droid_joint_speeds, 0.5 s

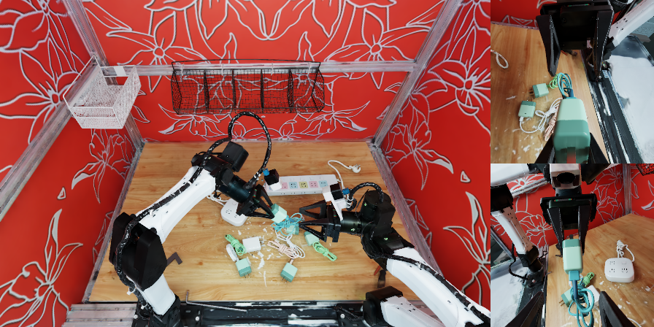R joints 15 54 27 14 -66 8, 205 -95 248, 18 98 -9, 92 -20 -33, 57. L joints -30 97 88 -63 55 50, 225 -2 249, -28 -79 -55, -95 16 26, 28. Camera -134 63 880, 65 1 -76, -1 -100 -1

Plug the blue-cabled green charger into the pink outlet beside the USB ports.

[0.01, 0.00, 0.01, -0.02, 0.01, -0.01, 0.39, 0.00, 0.00, 0.00, 0.00, 0.00, 0.00, 1.00]
